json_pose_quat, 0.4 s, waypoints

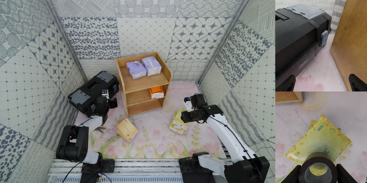R 254 -265 182, 36 5 -93, 16 -99 0, 56. L 427 274 153, 90 -2 -43, 1 -100 8, 91. Camera -118 57 900, 64 0 -77, 0 -100 0
{"right": {"position": [0.254, -0.265, 0.182], "rotation": [0.013, -0.980, -0.079, -0.185], "gripper": 0.056}, "left": {"position": [0.427, 0.274, 0.153], "rotation": [0.031, 0.844, 0.027, 0.535], "gripper": 0.091}}

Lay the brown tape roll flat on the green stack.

{"right": {"position": [0.272, -0.261, 0.165], "rotation": [0.017, -0.974, -0.083, -0.209], "gripper": 0.051}, "left": {"position": [0.426, 0.274, 0.153], "rotation": [0.031, 0.843, 0.028, 0.536]}}
